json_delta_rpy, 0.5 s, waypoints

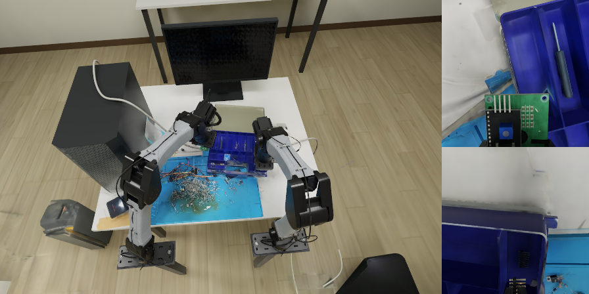R 285 -218 98, 14 -1 -99, -98 12 -14, 5. L 402 -4 114, 30 -14 -94, -39 -92 1, 35. Camera -141 -42 931, 53 -2 -85, -8 -100 -3

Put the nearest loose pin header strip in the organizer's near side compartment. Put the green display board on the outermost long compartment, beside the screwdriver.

{"right": {"position": {"x": -1.3, "y": 3.6, "z": -51.6}, "rotation": {"roll": 1.2, "pitch": 9.9, "yaw": -2.1}, "grip": 0.00}, "left": {"position": {"x": 39.7, "y": -29.7, "z": -28.3}, "rotation": {"roll": 1.0, "pitch": 0.7, "yaw": 14.2}, "grip": 0.30}}
